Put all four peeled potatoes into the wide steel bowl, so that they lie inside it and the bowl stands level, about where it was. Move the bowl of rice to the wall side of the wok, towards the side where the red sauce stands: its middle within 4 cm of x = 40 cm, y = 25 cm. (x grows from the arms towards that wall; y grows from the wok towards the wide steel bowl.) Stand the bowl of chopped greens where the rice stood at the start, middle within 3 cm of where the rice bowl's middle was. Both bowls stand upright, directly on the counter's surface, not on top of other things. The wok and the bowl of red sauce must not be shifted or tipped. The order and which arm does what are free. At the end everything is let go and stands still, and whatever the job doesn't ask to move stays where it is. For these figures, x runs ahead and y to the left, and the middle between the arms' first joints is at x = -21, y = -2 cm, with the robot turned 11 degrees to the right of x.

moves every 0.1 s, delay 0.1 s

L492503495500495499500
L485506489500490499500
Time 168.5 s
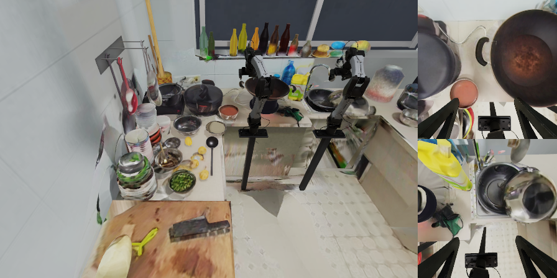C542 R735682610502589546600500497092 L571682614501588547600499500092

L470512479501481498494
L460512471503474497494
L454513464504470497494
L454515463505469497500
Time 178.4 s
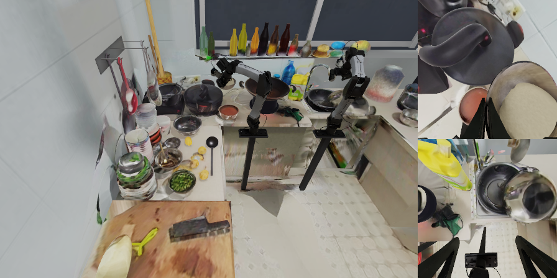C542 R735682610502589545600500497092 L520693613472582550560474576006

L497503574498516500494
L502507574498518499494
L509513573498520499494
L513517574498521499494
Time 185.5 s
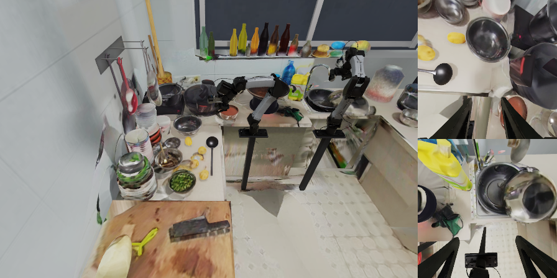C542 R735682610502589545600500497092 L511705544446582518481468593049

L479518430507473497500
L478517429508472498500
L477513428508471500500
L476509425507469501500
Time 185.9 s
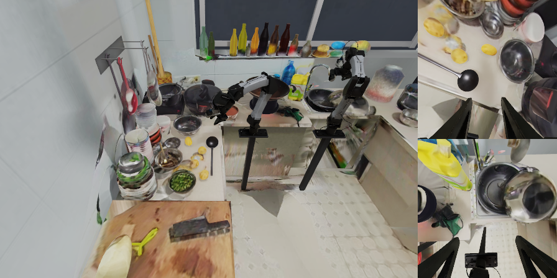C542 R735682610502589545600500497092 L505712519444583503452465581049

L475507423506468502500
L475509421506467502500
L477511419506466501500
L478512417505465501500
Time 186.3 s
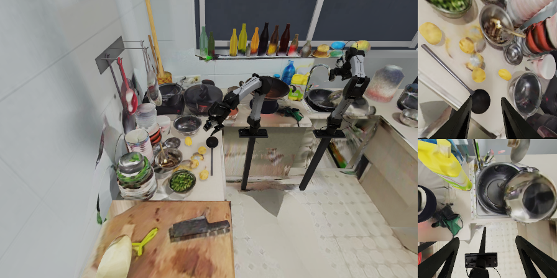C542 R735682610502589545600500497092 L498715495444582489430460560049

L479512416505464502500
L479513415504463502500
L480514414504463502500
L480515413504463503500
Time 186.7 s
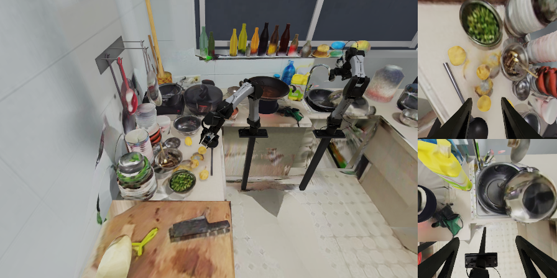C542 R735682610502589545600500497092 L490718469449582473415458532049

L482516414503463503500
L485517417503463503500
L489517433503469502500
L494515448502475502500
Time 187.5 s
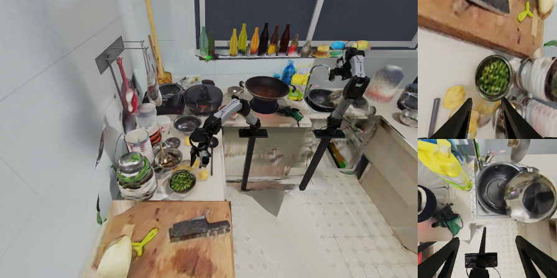C542 R735682610502589545600500497092 L482722435464581454412454488049

L501511491501496500500
L501511492501496499500
L501510493
L501507496
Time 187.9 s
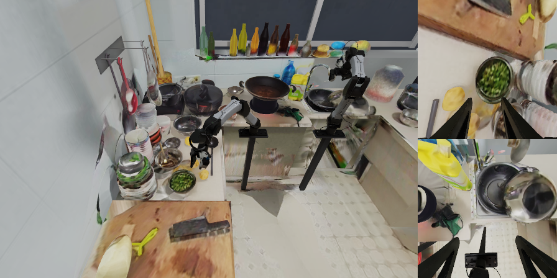C542 R735682610502589545600500497092 L482724434466581453412454485049

L501504498
hold
hold
hold
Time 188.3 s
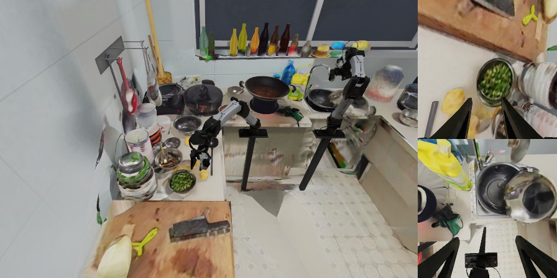C542 R735682610502589545600500497092 L482725433467582453412455484049

hold
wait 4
L500508498502502501500
L501515495504503501500
L500528492506504501500
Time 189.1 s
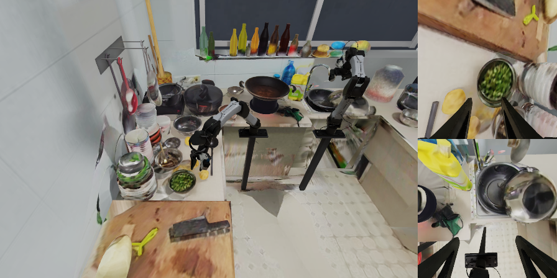C542 R735682610502589545600500497092 L483726432467582453412455483049

L497536492507506502500
L493536497505506503500
L489532500503506503500
L490527506503505502500
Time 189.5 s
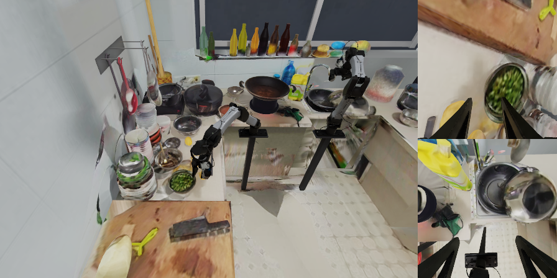C542 R735682610502589545600500497092 L483736427466584457413455482049

L492530508503504500500
L495525510504504499500
L496518510504504499500
L496511510503504500500
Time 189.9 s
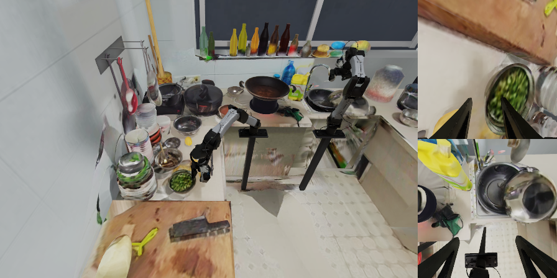C542 R735682610502589545600500497092 L482742427465583457413454482049

L496509510502504500500
L496509510503504500500
L496508510502504500500
L496504508502503500500
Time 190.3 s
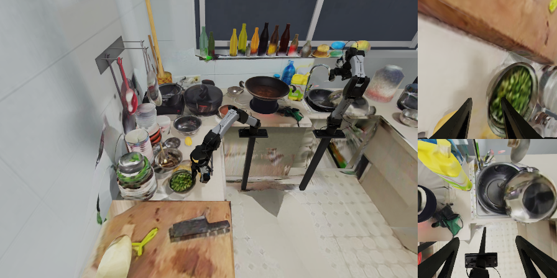C542 R735682610502589545600500497092 L482743427465584459413455482049

L497503505
L497498502
L498498502
L498498501
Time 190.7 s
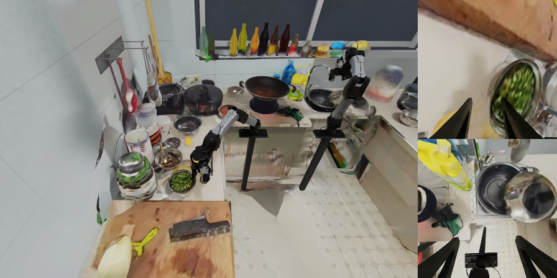C542 R735682610502589545600500497092 L482745428464585460412455483049

L498498501
L498498501
L498498500
L499498500
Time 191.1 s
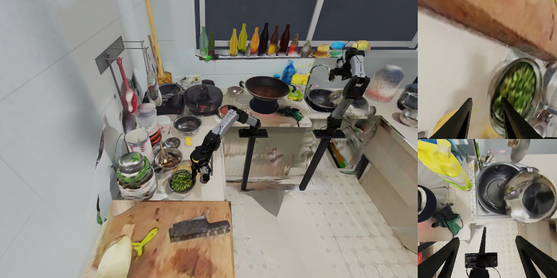C542 R735682610502589545600500497092 L482745429464585461412455483049

L499498499
L500498499
L500498499
L500498499
L500498499499500501460
L500498499499500501460
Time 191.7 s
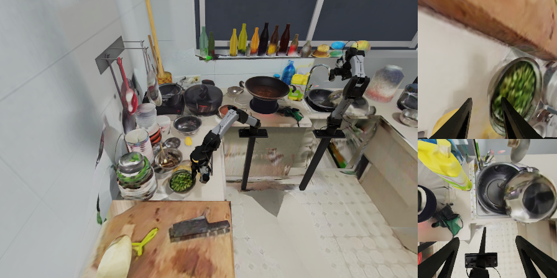C542 R735682610502589545600500497092 L482745429464585461412455483039

L500498499499500500470
L501500500500500500489
L502500500500500500491
L502500500500499500491
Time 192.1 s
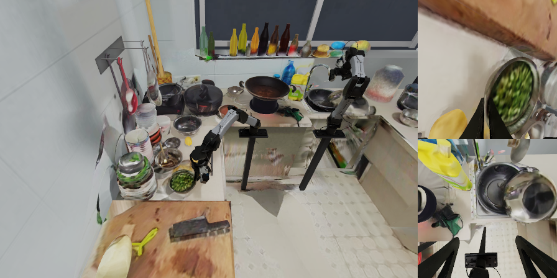C542 R735682610502589545600500497092 L481744429463584461413454484009

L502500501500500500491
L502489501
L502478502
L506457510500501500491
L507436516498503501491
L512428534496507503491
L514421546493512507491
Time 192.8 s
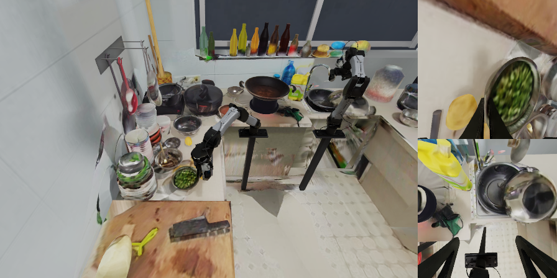C542 R735682610502589545600500497092 L486741435469589467409462482009

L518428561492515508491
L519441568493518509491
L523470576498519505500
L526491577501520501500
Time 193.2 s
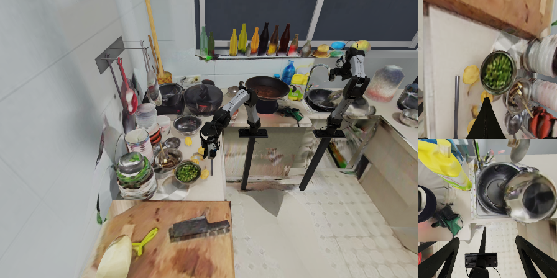C542 R735682610502589545600500497092 L494721454459585466410456497000

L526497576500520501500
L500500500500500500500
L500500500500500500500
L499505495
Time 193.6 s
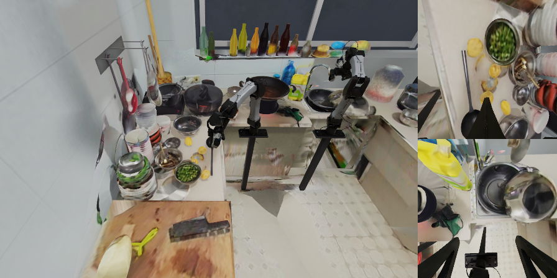C542 R735682610502589545600500497092 L500720471455585473411456509000

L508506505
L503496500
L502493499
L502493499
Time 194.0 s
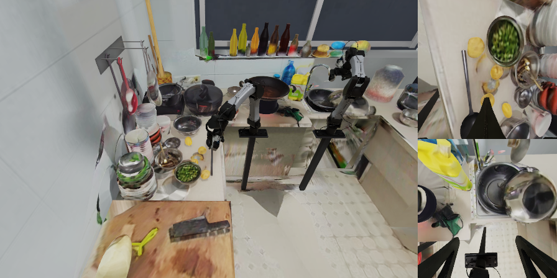C542 R735682610502589545600500497092 L500723471457587475410458507000

L499494497499495501514
L495495496499491501507
L489498491499482501512
L482498487498475502507
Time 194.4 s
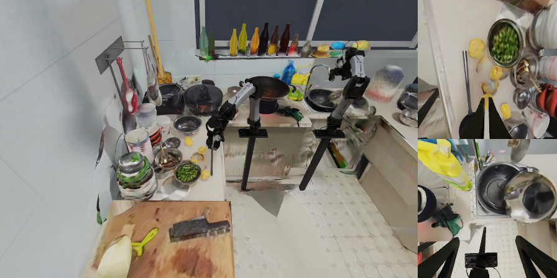C542 R735682610502589545600500497092 L500722471458587473410457503008

L476499482498469502517
L475503478498465502512
L476506477498462501518
L478506478498461501513
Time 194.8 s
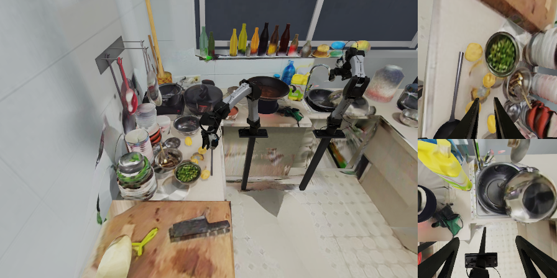C542 R735682610502589545600500497092 L493721469465585461412456482028

L480504478497462501517
L481504478497463502511
L485503480496469502509
L488504483496474502505
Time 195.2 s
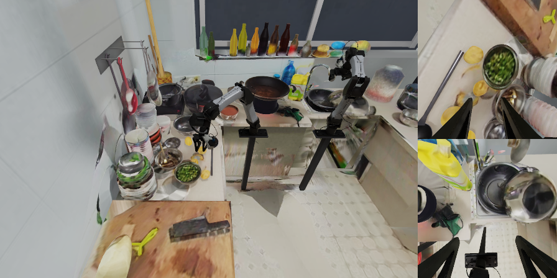C542 R735682610502589545600500497092 L486722464480585452422456454049

L493503488496483501500
L495503491497489501500
L497504494498494500500
L497505495498496499500
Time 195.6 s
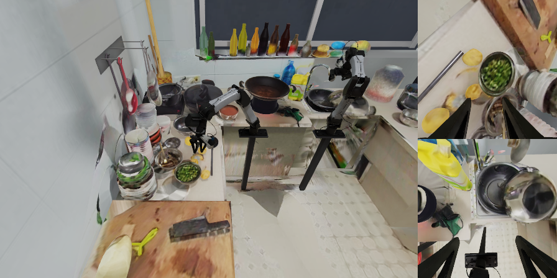C542 R735682610502589545600500497092 L484722462486584447431454444052

L497506496499497498500
L497507496499497498500
L497506498
L498504499
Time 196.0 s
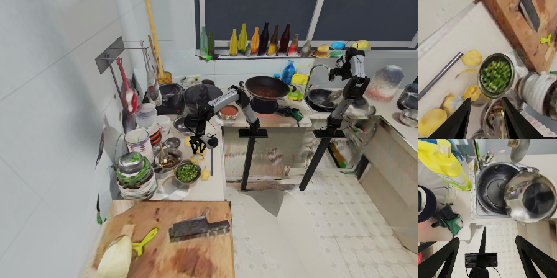C542 R735682610502589545600500497092 L484723461488584446433454442052

hold
hold
hold
hold
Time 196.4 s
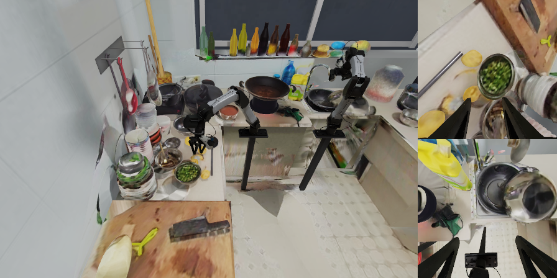C542 R735682610502589545600500497092 L484723461489583446433454442052

hold
L501509497
L502516493501501500500
L504531488501502499500
L508546487503503496500
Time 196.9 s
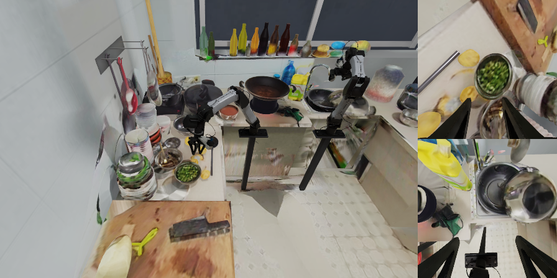C542 R735682610502589545600500497092 L482723460487582444434451443052

L510553488504502495500
L509551491505502495500
L506541496504502497500
L504534498504503498500
